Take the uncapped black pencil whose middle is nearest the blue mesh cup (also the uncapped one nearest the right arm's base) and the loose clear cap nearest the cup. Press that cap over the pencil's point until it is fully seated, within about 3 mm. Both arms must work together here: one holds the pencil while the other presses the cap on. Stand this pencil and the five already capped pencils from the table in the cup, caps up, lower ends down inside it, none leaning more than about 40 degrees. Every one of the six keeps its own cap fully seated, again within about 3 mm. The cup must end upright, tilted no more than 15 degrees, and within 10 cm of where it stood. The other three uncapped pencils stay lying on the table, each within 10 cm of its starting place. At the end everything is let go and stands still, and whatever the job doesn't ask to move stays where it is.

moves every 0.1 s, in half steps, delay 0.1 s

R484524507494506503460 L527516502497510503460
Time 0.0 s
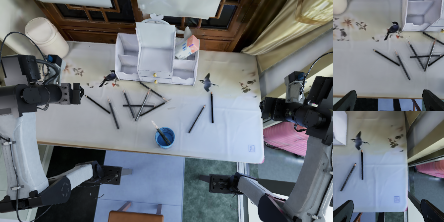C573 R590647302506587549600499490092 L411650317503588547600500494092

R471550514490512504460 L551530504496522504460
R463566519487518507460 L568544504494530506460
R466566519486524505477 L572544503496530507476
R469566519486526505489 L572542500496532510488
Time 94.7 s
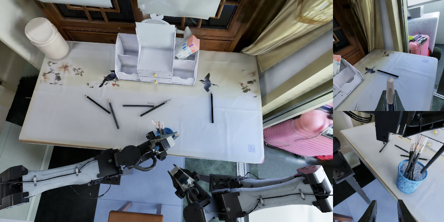C573 R500682251436542565571499571030 L507664281586514549546520413010

L501578510497504508500
L498566507498504507500
L498556507498504507500
L498550507498504507500
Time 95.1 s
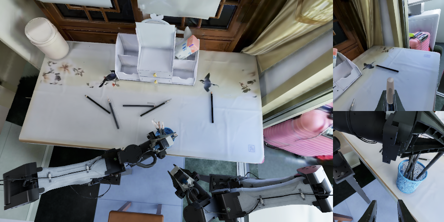C573 R500682251436542565571499571030 L506673283586515549546520413010

L498544507498504507500
L500536506500504506500
L500532506500504506500
L500530506500504506500
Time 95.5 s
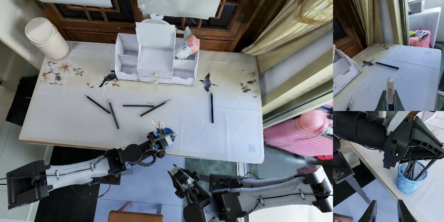C573 R500682251436542565571499571030 L506677283586515549546519413010

L500530506500504506500
L499532504500504506500
L500530503498504507500
L500524503498504507500
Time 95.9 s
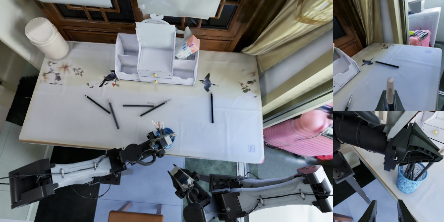C573 R500682251436542565571499571030 L505680284586515548545519413010

L501516504500504506500
L501516504
L501516501
L501516501
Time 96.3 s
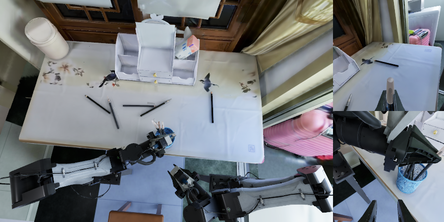C573 R500682251436542565571499571030 L505681284586516548545519413010

L501510501
L501506501
hold
hold
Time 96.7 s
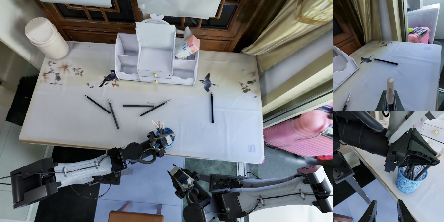C573 R500682251436542565571499571030 L505682284587518547544520412010

hold
hold
hold
L499498501500498500516
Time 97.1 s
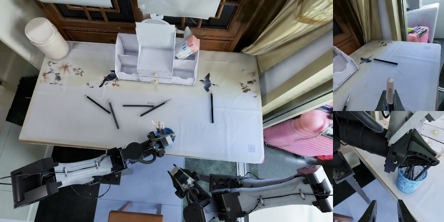C573 R500682251436542565571499571030 L506682284587518546543520412010

L499500501500498500516
L499498501500498500510
hold
hold
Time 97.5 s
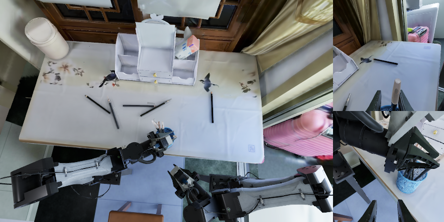C573 R500682251436542565571499571030 L506682284587518546543520412025

hold
L494496497
L490494496
L472482485
L454472475
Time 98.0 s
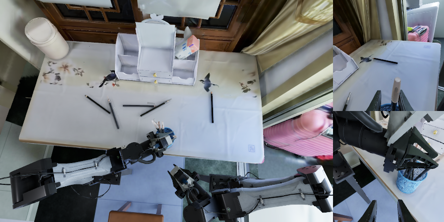C573 R500682251436542565571499571030 L504683283586519546543520412025

L456458495493496507500
L471446514484496518500
L505434543480494522500
L531410559478494515500
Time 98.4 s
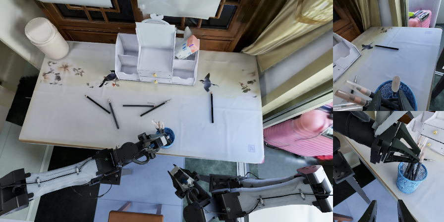C573 R500682251436542565571499571030 L496682285579539548543521412025

L544422563474496519500
L544442560471498525500
L547444560471498525500
L547442560473498524500
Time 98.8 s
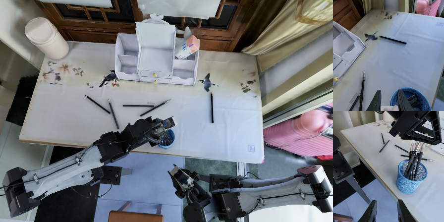C573 R500682251436542565571499571030 L500675294567559544543517411025

L543452564473498524500
L538466566474496525500
L526498564475498524500
L516526563480498522500
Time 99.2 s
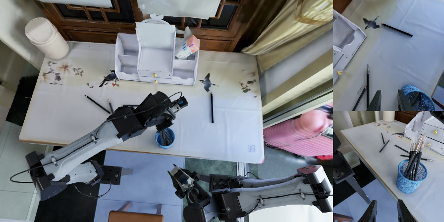C573 R500682251436542565571499571030 L504672306549580533545510411025

L508532548484500518500
L503538544484500518500
L502540545484500518500
L502542548484500518500
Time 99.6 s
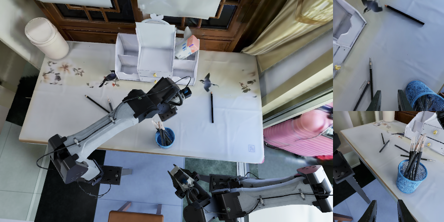C573 R500682251436542565571499571030 L502681314535590525546507411025

L499550551483500519500
L499554551481500521500
L499550551483500519500
L499554551484498521500
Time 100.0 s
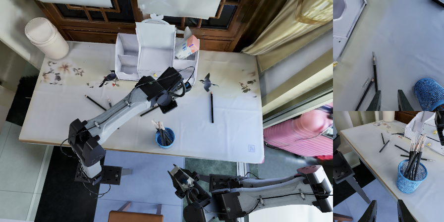C573 R500682251436542565571499571030 L500690320522596516547504412025

L499556554483498522500
L497554555485498520500
L498560549491498517500
L496556537494500514500
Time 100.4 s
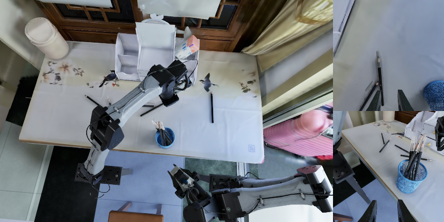C573 R500682251436542565571499571030 L499700328509599505548500412025

L497550528496500510500
L498542524497500508500
L497536523497498508500
L497530520498498507500
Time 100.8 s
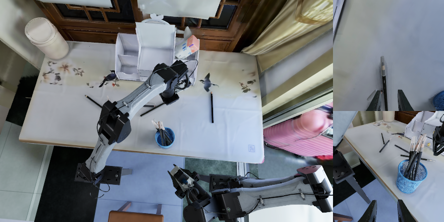C573 R500682251436542565571499571030 L498708331503600501548499412025

L497524517
L497520514
L498518513
L498524510
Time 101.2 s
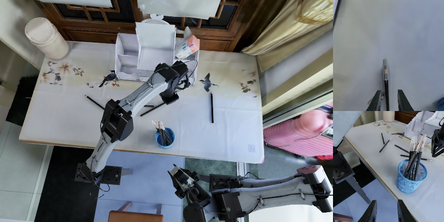C573 R500682251436542565571499571030 L498711332501600500549499413025

L498530507
L494534503
L493530501497500506500
L493524501497500506500
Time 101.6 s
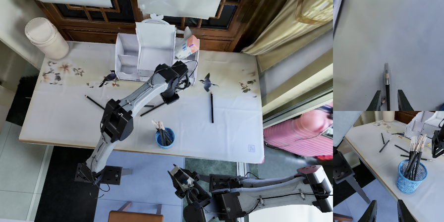C573 R500682251436542565571499571030 L498713333502600501549500413025

L493522501
L493520501
L493520501
L493520501
L496518501
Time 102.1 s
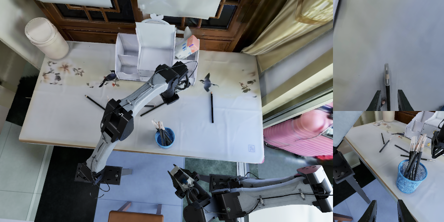C573 R500682251436542565571499571030 L498714333501600500549500413025

L496512501
L499504501
hold
hold
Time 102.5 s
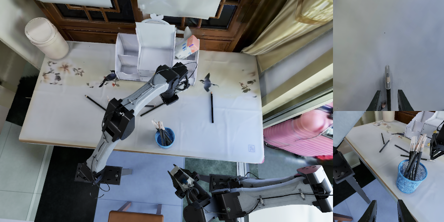C573 R500682251436542565571499571030 L497716333500600499549500413025

hold
L497510500
L493518498
L489522494
L492508497
L497498500
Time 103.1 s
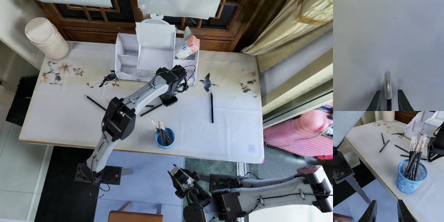C573 R500682251436542565571499571030 L496721332498600498549499413025

L503494503
L503498503
L503500503
L503504503
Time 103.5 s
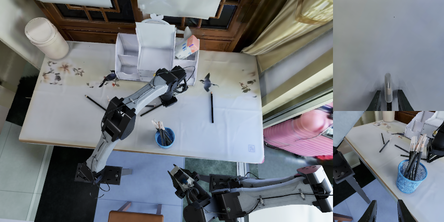C573 R500682251436542565571499571030 L496722332499600499549500413025

L503508503
L501508501
L501506501
L500506500
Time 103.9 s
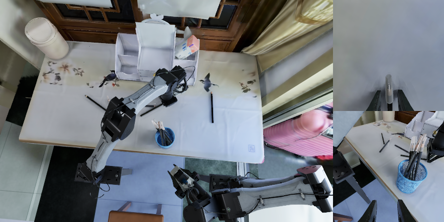C573 R500682251436542565571499571030 L496722333499600499549500413025

L500506500
L500506500
L500506500
L500506500
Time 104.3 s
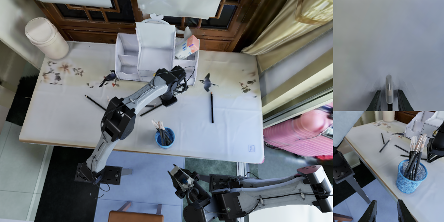C573 R500682251436542565571499571030 L496722333500600500549500413025

L500506500
L500506500
L500506500
L500506500
L500506500
L500506500
L500506500500500500494
L500506500500500500494
L500506497499500501488
L499506496497500500489
L499506496497500500491
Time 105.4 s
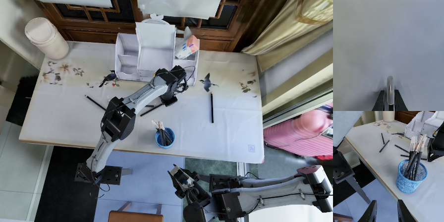C573 R500682251436542565571499571030 L497722333500600501549501413013

L499506496497500500494
L496506496499500501494
L496506496499500501495
L496506496499500501495
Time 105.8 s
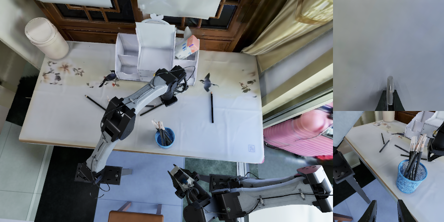C573 R500682251436542565571499571030 L497722333500600501549501413010

L496494496497500503504
L497482497
L497434494500500500500
L501386496
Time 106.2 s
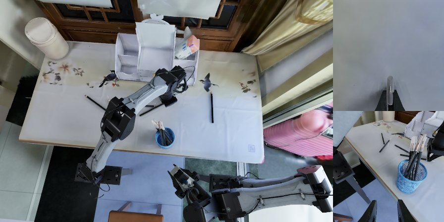C573 R500682251436542565571499571030 L495721332497600497549499413010

L504352487514498486500
L508336476525496474500
L494330445529492469500
L498362458525492474500
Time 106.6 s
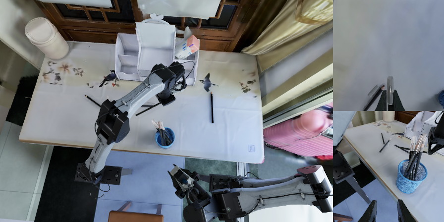C573 R500682251436542565571499571030 L492704328502600503550501413010

L497366442525490474500
L496376429523490472500
L485366412526488469500
L492346416533488462500
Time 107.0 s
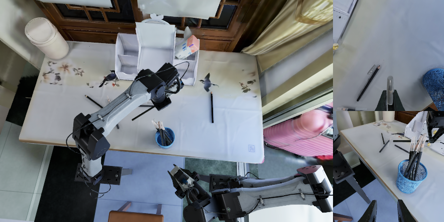C573 R500682251436542565571499571030 L490688319513598514553505415010

L492346419536486457500
L500374434536484457500
L505402445533482460500
L509420455532480461500
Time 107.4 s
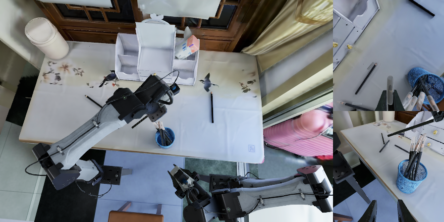C573 R500682251436542565571499571030 L491670309532589532557509418010

L509428458532480464500
L505424459532480461500
L504420460533480460500
L501418463535478458500
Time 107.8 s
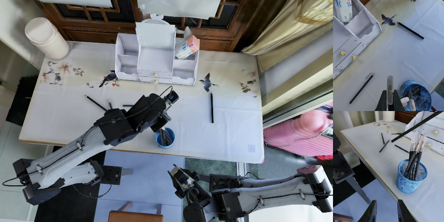C573 R500682251436542565571499571030 L496661303547572551564512424010

L499420465535478458500
L498422466533478460500
L495422469533478460500
L494422470533478460500
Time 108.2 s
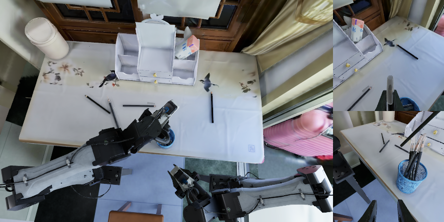C573 R500682251436542565571499571030 L500653297556552564570512429010

L489422469533478460500
L488422470533476460500
L485424470533476460500
L484450471532478464500
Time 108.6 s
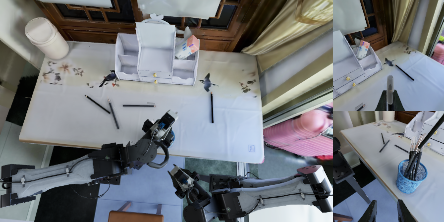C573 R500682251436542565571499571030 L504643292561525575577507436010

L482476473532478470500
L478518483523484486500
L476542492513488502500
L483550497507492507500
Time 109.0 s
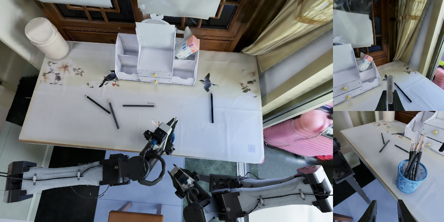C573 R500682251436542565571499571030 L503643288556501583583502444010

L492534494
L495526491
L497518491
L499508490
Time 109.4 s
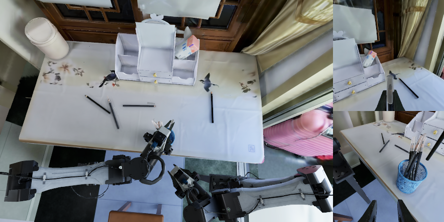C573 R500682251436542565571499571030 L502650289554501584584504446010

L499504490
L499502490
L499502490
L502504490
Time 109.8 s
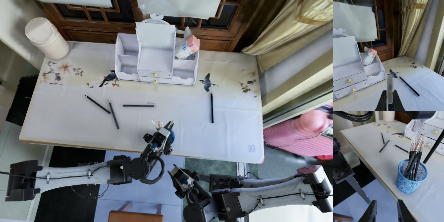C573 R500682251436542565571499571030 L502653289554501584584504446010

L502504490
L502498490
L500492489
L500486489
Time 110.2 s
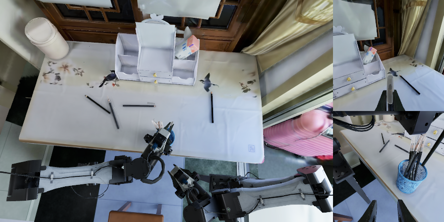C573 R500682251436542565571499571030 L502655289554501584584505446010

L499486490
L500486492
L500484492
L500484492
L499484496
L497484497
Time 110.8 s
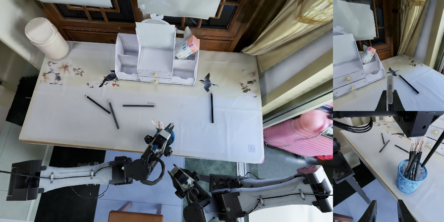C573 R500682251436542565571499571030 L502656288555501584583505445010

L497486500
L500488500
L500492500
L501492499
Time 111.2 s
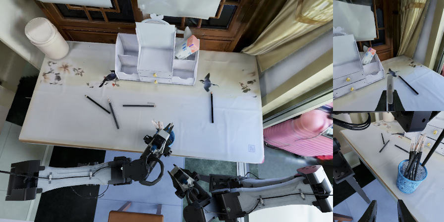C573 R500682251436542565571499571030 L502654288555501584584504445010

L501494499
L503494500
L501494501
L501496501
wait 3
L503508497501508501500
L506516494503516500500
L504544496503516500500
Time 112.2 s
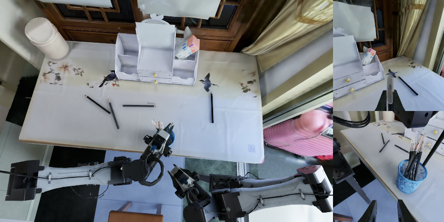C573 R500682251436542565571499571030 L502653287556499583583502444010

L501576496501512504500
L501608501500508511500
L506620506500506514500
L506610506498504516500
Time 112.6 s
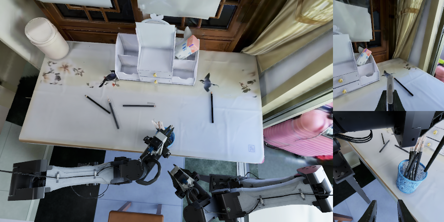C573 R500682251436542565571499571030 L502661287559495580580499441010

L501596504498504516500
L496580501500504511500
L494574503500502511500
L494570503498502513500
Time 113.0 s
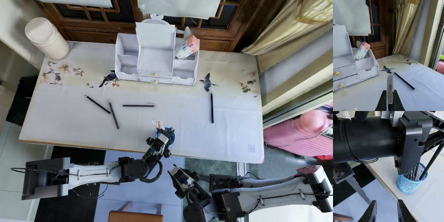C573 R500682251436542565571499571030 L503669287560496580580500440010

L493562501500502511500
L491554503498502510500
L491550503500502511500
L491546503498502510500
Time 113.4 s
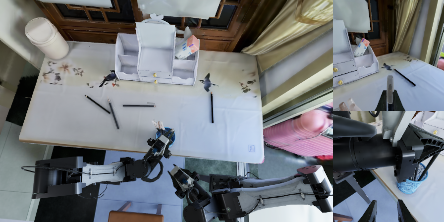C573 R500682251436542565571499571030 L503675287560497580580501440010

L490546501498502510500
L489550503498502510500
L489546503498502510500
L491542503498502510500
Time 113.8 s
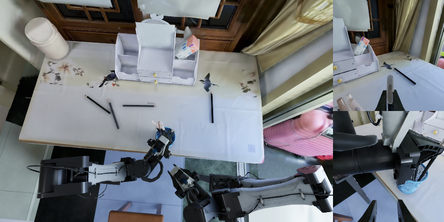C573 R500682251436542565571499571030 L503678287560497580580502440010

L491534503500502508500
L490530501500502508500
L489530503498502510500
L489530503498502510500
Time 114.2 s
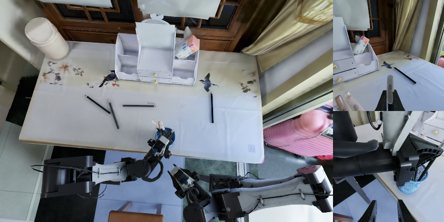C573 R500682251436542565571499571030 L503678287560497580580502440010

L493522501498502507500
L497516500
L500510500
L500506500
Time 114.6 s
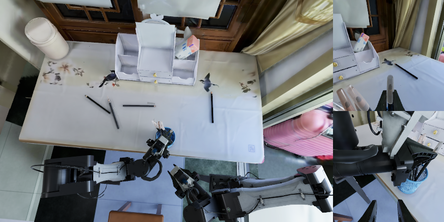C573 R500682251436542565571499571030 L502681287560499580580504440010

hold
hold
hold
L499500501500500500516
L499500501500500500516
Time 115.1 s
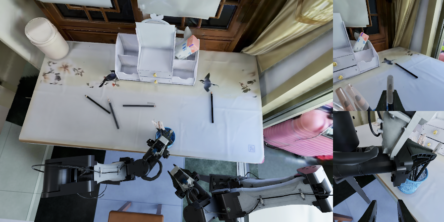C573 R500682251436542565571499571030 L502682287561500579579505439015

L500500500500500500510
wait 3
L496496496
L495494491
L481484474
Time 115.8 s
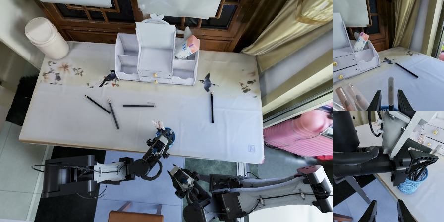C573 R500682251436542565571499571030 L502682287561500580579505439025

L467468460
L440464463489492494500
L418472481476484495500
L429472499478482485500
